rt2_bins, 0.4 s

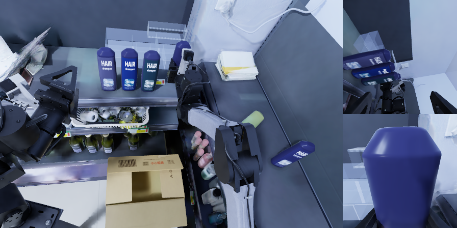R 621 -2 182, 95 32 1, 32 -95 1, 57. L 286 237 303, 100 1 4, -4 -19 98, 86. Camera -1 2 698, 58 -4 -82, 21 -96 20

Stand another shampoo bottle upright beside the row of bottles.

0 127 127 148 128 128 129 210 137 126 130 172 130 89 17
